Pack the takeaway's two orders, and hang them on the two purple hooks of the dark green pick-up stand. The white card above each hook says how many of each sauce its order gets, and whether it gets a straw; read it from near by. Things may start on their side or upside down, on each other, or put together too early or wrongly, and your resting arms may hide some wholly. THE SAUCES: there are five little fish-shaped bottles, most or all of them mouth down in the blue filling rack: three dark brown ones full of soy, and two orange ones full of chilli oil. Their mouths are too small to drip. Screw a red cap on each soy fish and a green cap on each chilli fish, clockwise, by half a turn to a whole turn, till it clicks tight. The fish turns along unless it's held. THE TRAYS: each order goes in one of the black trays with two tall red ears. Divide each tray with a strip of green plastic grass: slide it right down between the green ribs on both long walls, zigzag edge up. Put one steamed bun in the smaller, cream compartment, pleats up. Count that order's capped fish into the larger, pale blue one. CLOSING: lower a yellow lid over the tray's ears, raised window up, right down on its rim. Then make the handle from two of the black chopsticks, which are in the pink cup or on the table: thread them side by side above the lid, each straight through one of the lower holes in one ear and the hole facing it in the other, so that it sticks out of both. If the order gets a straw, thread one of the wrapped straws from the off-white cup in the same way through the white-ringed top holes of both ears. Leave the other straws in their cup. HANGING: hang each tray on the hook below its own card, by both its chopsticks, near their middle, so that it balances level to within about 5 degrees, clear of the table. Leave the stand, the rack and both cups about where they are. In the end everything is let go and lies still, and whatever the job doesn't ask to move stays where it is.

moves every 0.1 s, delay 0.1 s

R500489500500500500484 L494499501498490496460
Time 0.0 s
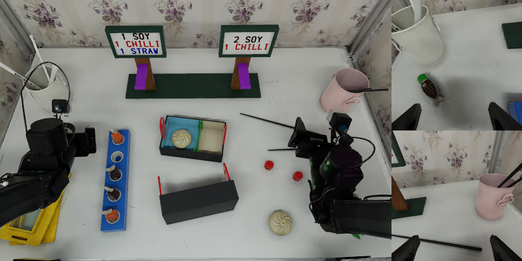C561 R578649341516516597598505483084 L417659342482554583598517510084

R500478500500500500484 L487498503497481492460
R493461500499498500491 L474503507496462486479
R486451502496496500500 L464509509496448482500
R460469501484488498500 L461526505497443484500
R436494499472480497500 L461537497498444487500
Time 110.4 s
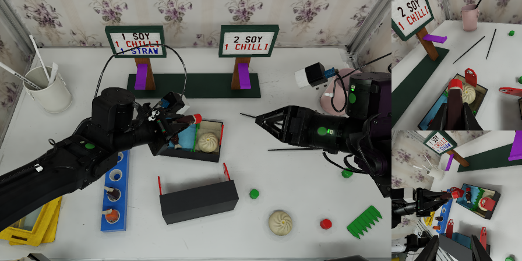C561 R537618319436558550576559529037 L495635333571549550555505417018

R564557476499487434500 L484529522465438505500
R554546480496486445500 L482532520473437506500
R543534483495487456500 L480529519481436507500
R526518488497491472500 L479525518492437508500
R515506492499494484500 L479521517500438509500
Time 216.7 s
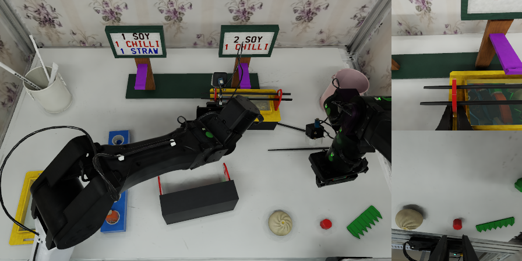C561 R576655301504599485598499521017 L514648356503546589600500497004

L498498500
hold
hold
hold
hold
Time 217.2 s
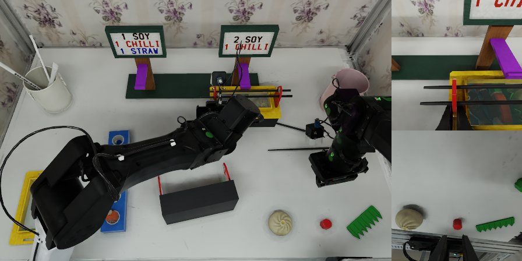C561 R576655301504599485598499521017 L514647357502545589600499499004

hold
L500499500
L500498500
L500495500499501501497
L500492500
L500490504498501500497
L500489508
L500491514
L500497518
L501502521498502501497
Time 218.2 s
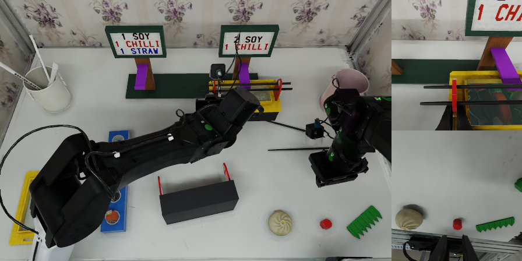C561 R576655301504599485598499521017 L513644360501545589600498500004

L503502522498502501497
L504502515498503501497
L505503511498504501497
L506505508498504501497
L506506508498504501498
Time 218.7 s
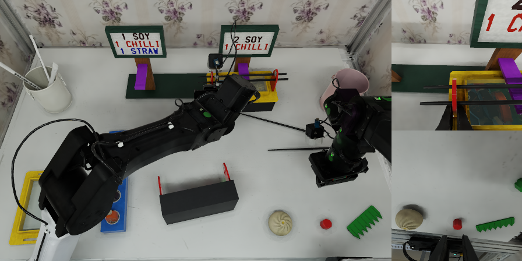C561 R576655301504599485598499521017 L512644367499545589600498502004

L506508506498504501498
L506511503498504501497
L507513502498504501498
L507511501499504500497
L507510501499504500497
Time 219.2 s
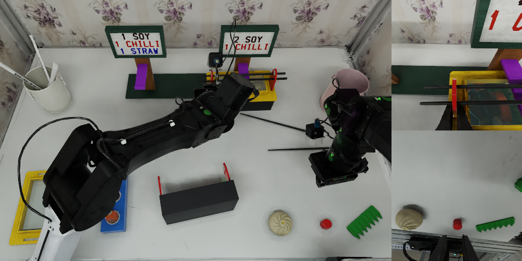C561 R576655301504599485598499521017 L512646369499546589600499501004

L506510500499504500497
L506511499498504500497
L505512499497504501497
L504513498497504501497
L504513498497503502497
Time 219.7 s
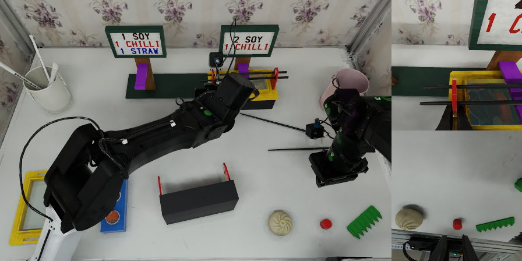C561 R576655301504599485598499521017 L513645369500545589600497501004

L504512498497503502497
L504512498497503502497
L503511498498503501498
L502507498498503501497
L501503499
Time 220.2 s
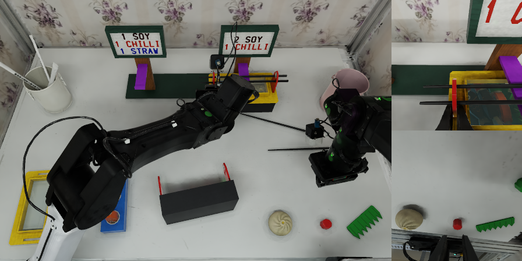C561 R576655301504599485598499521017 L514648369502546589600498499004

L500502499
hold
hold
L499501499
L499501499
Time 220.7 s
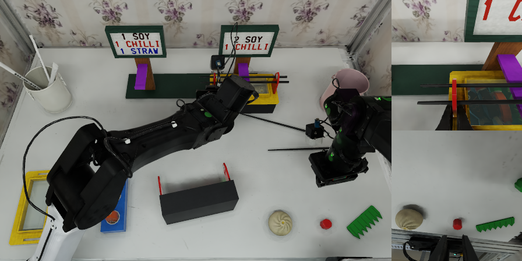C561 R576655301504599485598499521017 L514648369503546589600498498004

L499501499
L499501499
L499501499
L499501499
L499501499
R500500500500500500505 L499501499499500501517
R500500500500500500505 L499501499499500501517
L499501499499500501514
hold
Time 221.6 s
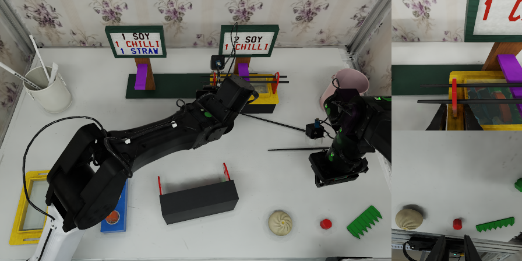C561 R576655301504599485598499521021 L514648369503546589600498498019

hold
hold
L499499496
L500496492
R485494503 L500490482
